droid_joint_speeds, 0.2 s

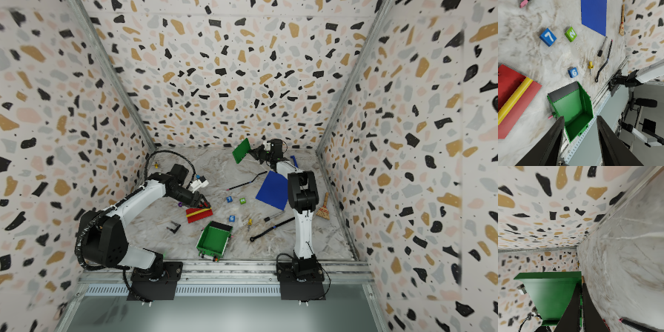R joints 10 129 95 12 -42 71, 578 -86 158, 56 78 -29, -11 -28 -96, 3. L joints -16 84 61 -58 45 2, 231 115 150, -8 -72 -69, -34 -64 69, 45. Camera -133 -52 872, 64 -3 -76, 0 -100 4

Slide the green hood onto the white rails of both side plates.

[0.13, 0.23, 0.15, 0.16, -0.07, -0.06, 1.00, 0.03, 0.10, 0.12, 0.00, -0.01, -0.27, 0.51]
